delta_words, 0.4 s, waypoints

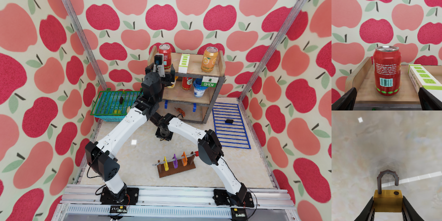R -12 824 422, -7 99 13, 95 10 -30, 38. L -15 374 568, 14 -16 98, 99 0 -14, 88. Camera 867, 0 78 62, 100 0 0

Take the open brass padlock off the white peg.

R right 12 down 21 near 8 tipnear 3 cw 1 tipright 3 close 38 L right 0 open 1
